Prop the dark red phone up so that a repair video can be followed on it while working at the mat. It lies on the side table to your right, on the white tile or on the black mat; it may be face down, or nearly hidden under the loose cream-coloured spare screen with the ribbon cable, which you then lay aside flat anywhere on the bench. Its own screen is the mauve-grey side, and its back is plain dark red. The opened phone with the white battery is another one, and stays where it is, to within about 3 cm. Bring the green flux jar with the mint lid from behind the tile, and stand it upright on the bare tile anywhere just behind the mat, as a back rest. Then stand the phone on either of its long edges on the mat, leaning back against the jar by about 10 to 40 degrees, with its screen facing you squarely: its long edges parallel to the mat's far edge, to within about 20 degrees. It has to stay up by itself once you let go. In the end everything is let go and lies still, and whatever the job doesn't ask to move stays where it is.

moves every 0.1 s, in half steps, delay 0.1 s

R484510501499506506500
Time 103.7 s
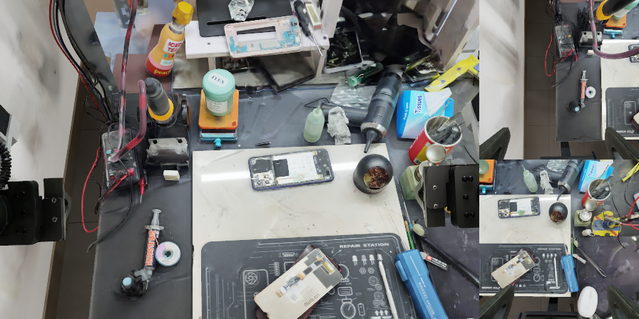C562 R566635309497589546600501505094 L430633304497588547600501505094

R466522505497514513500
R444536506496522521500
R430538507497530525500
R446524506503530522500
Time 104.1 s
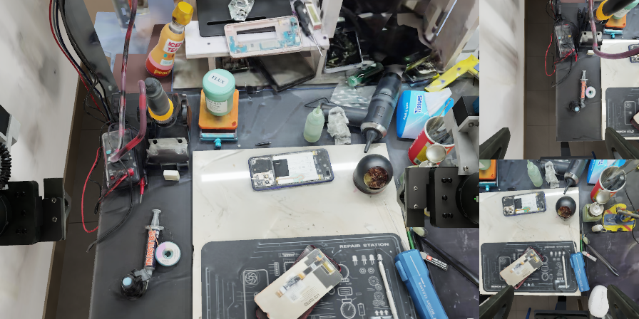C562 R560641309493591541600508500094 L430633304497588547600501505094

R447518503505534522500
R445518502505538523500
R451516498505532522500
R448520497501536522500
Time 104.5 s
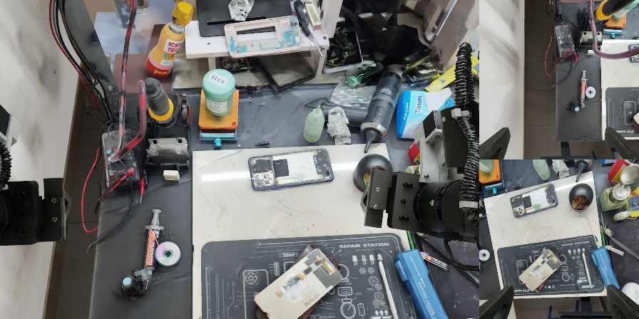C562 R550648308488592538598518488094 L430633304497588547600501505094

R445524493501538522500
R449520493500534520500
R450524488501536522500
R448526487499540523500
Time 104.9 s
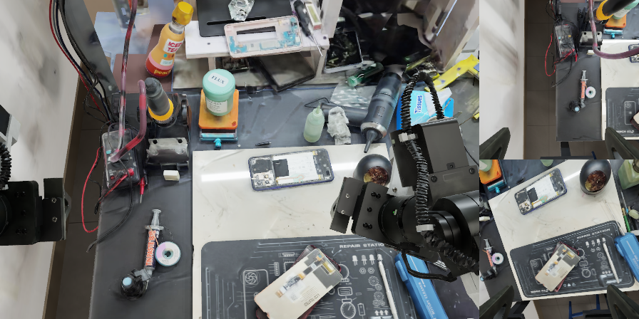C562 R541655306485592535593525474094 L430633304497588547600501505094

R452522486500534520500
R451524484498536521500
R451530482496538521500
R457526481498534519500
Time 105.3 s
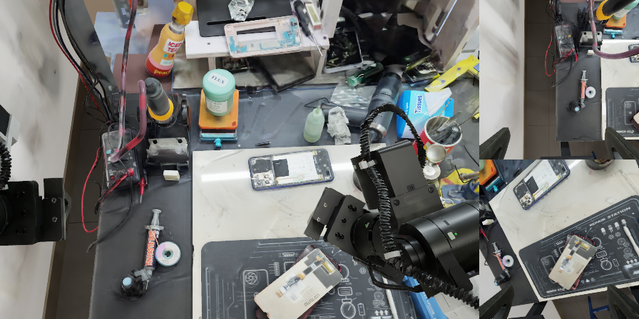C562 R532661302482593533586531459094 L430633304497588547600501505094

R456530477496536517500
R456534477494540518500
R460532476494536518500
R463538473491538514500
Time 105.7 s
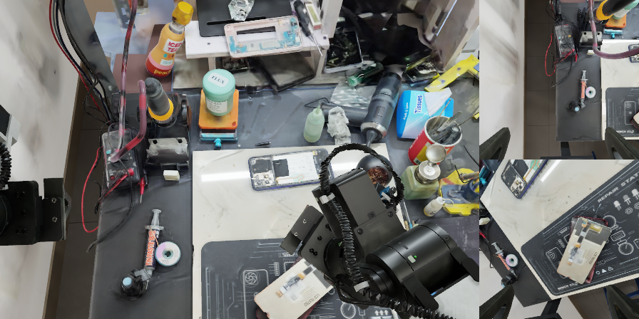C562 R524669296480594529577533446094 L430633304497588547600501505094

R465542471490538512500
R465544471490534510500
R475552477486532503500
R483554485485528497500
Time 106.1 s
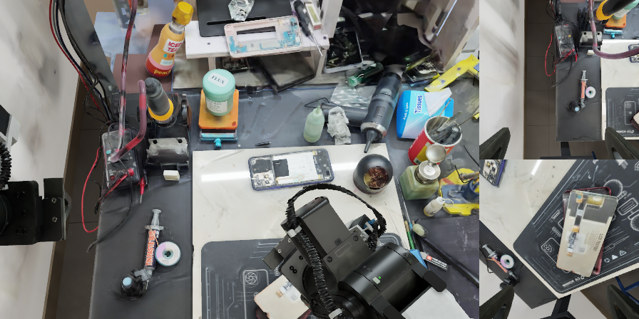C562 R518677290479595524567532433094 L430633304497588547600501505094

R487558488484524493500
R494548491488518492500
R499538494490512490500
R503532497491508488500
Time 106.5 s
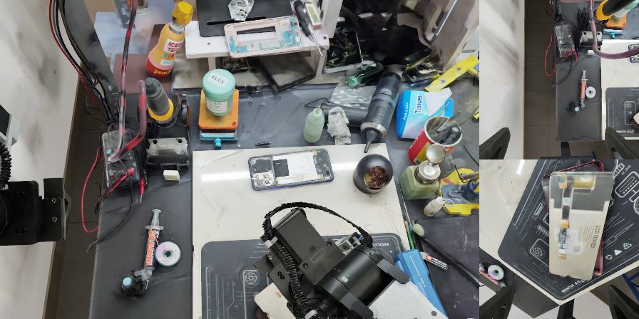C562 R516686288483597518561524425094 L430633304497588547600501505094

R505532497491504488500
R505528497491502488500
R507524496494502489500
R507522496494502489500
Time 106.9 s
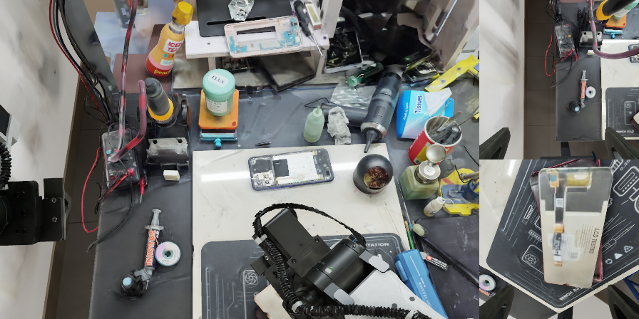C562 R516690288488598513561518423094 L430633304497588547600501505094

R507520496494502489500
R507522494492502490500
R507518494494502489500
R505510497496502493500
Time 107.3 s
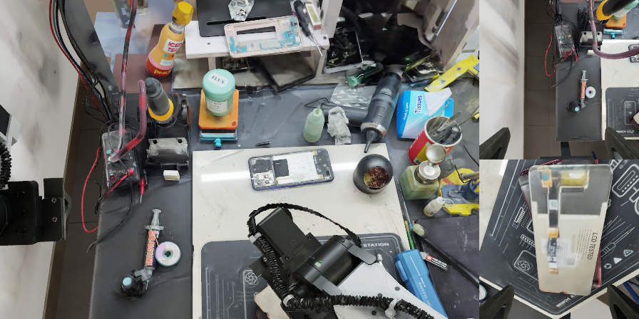C562 R516693287491599509561513422094 L430633304497588547600501505094

R505504497499502494500
R505500497
R505502497499500494500
R505502497499500494500
R505502497499500494500
R505502497499500494500
R505502497499500494500
R505500497
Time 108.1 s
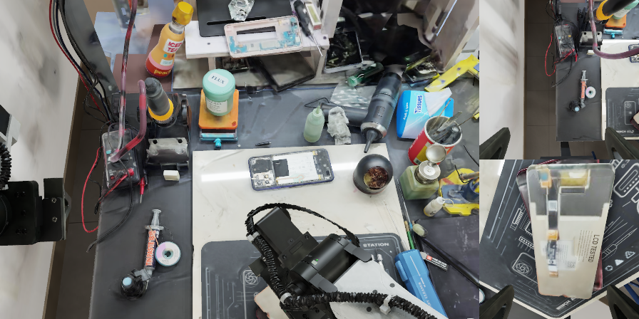C562 R516694288492599509561512422094 L430633304497588547600501505094

R505498497
R505498497
R505498497
R503498495
